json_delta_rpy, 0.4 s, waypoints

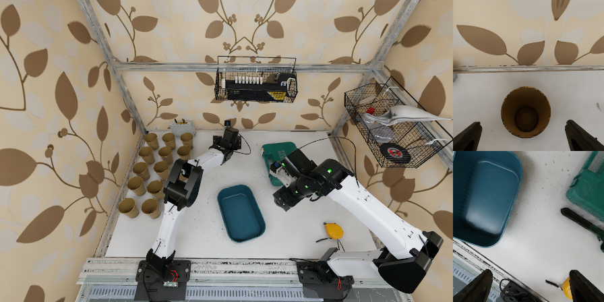R 210 -145 221, 24 16 -96, 61 -80 2, 82. L 586 68 113, 86 -1 -51, -1 -100 0, 93. Camera -118 63 883, 63 1 -78, 1 -100 0

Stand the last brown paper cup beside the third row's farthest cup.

{"right": {"position": {"x": -4.9, "y": -2.6, "z": 5.0}, "rotation": {"roll": 0.6, "pitch": 0.3, "yaw": 0.1}, "grip": 0.88}, "left": {"position": {"x": 2.0, "y": -1.1, "z": -2.2}, "rotation": {"roll": 0.2, "pitch": -0.3, "yaw": 0.1}, "grip": 1.00}}
